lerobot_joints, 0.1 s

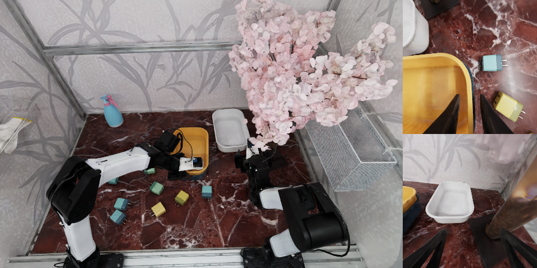R joints 11 85 19 48 16 -7, 380 -279 128, 95 -9 -29, -4 -98 19, 93. L joints -38 110 74 -27 23 53, 314 -21 83, 9 -56 -83, -99 6 -15, 34. Camera -122 -76 873, 63 0 -78, -3 -100 -2
{"right_j1.pos": 11.0, "right_j2.pos": 85.0, "right_j3.pos": 19.4, "right_j4.pos": 48.2, "right_j5.pos": 15.5, "right_j6.pos": -6.6, "right_grip.pos": 100, "left_j1.pos": -37.7, "left_j2.pos": 110.0, "left_j3.pos": 74.2, "left_j4.pos": -27.0, "left_j5.pos": 22.7, "left_j6.pos": 52.6, "left_grip.pos": 36}

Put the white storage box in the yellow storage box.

{"right_j1.pos": 10.9, "right_j2.pos": 71.7, "right_j3.pos": 13.1, "right_j4.pos": 37.5, "right_j5.pos": 6.3, "right_j6.pos": -4.5, "right_grip.pos": 100, "left_j1.pos": -37.6, "left_j2.pos": 109.0, "left_j3.pos": 74.7, "left_j4.pos": -28.7, "left_j5.pos": 22.7, "left_j6.pos": 52.6, "left_grip.pos": 37}
